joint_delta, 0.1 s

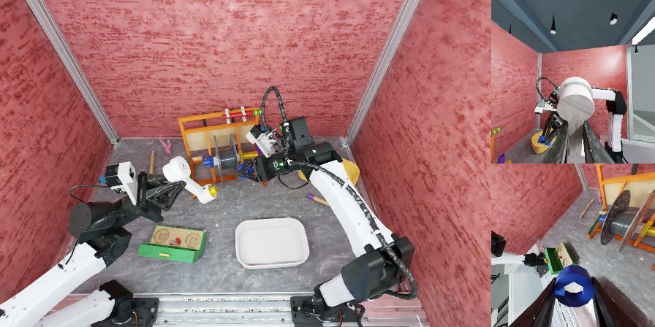R joints 20 86 91 -55 -43 -2, 305 -69 316, 22 79 -57, 69 -54 -49, 46. L joints -32 50 38 51 39 -27, 172 75 456, 19 -86 48, -98 -20 2, 18. Camera -131 -60 883, 63 -1 -77, -1 -100 0

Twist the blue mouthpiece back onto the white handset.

R530443542476378563487 L500500500500500500485
